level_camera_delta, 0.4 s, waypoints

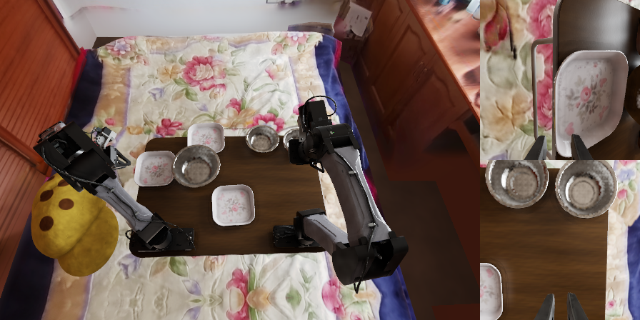R 191 688 398, 0 93 37, 100 -1 3, 13. L -397 826 440, 53 82 24, 83 -55 4, 22. Camera 890, 1 87 48, 100 -1 0

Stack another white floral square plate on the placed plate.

R500500500500500500499 L521539506500500501501
